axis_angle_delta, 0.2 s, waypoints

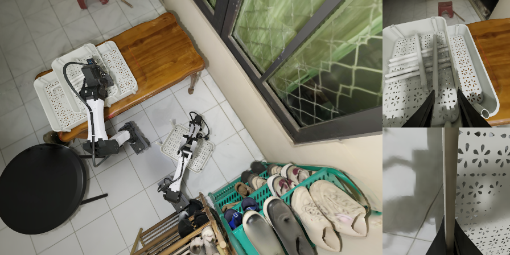R 389 7 63, -4 -18 -98, -93 -36 10, 4. L 120 526 594, 15 71 -69, 96 -28 -8, 37. Camera 236 -124 1402, 12 16 -98, 79 -62 0

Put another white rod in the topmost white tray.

right position: -0.2 -0.9 -0.8; rotation: -0.60 -0.40 -0.69 2.2; gripper: 0.0
left position: 1.9 -2.1 1.7; rotation: 0.20 0.22 -0.95 8.1; gripper: 3.8
